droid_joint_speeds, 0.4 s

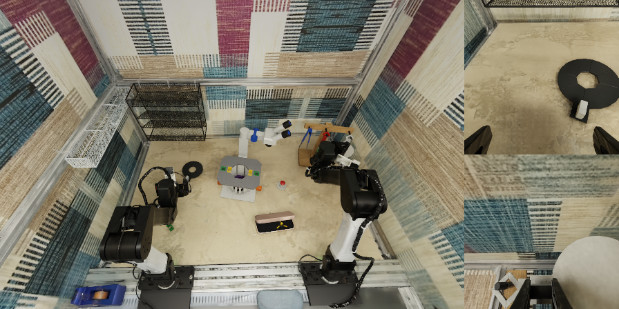R joints -3 112 59 55 59 90, 468 -470 214, 48 -88 0, 1 0 -100, 20. L joints 0 89 23 39 -9 1, 383 330 82, 87 16 -46, 13 -99 -9, 93. Camera -112 56 884, 63 -1 -77, -3 -100 -1

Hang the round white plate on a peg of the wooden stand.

[0.00, 0.02, 0.00, 0.02, 0.00, 0.00, 0.92, 0.00, 0.00, 0.00, 0.00, 0.00, 0.00, 0.00]
